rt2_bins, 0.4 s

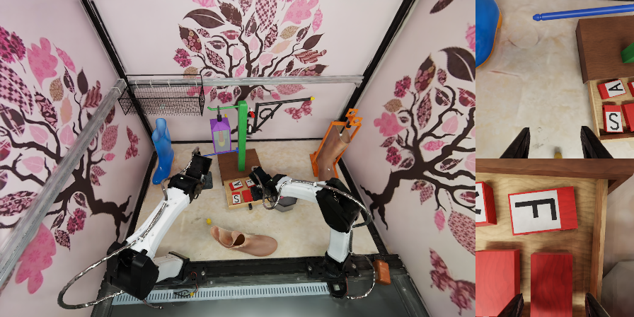R 339 -48 52, 40 8 -91, 22 -98 1, 53. L 322 222 221, 63 6 -77, 9 -100 -1, 50. Camera -137 84 911, 64 -3 -77, -4 -100 0

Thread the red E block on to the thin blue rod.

0 130 128 121 131 127 127 104 128 128 128 128 128 128 113
